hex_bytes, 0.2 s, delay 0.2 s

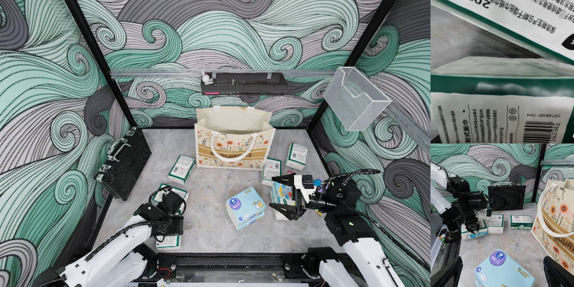R 197 531 242, -96 9 28, 28 0 96, 94. L -186 769 187, -2 99 12, 100 1 8, 81. Camera 802, 0 76 65, 100 0 0

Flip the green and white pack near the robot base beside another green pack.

85B7E78CC9318D383700080080080080080080091F
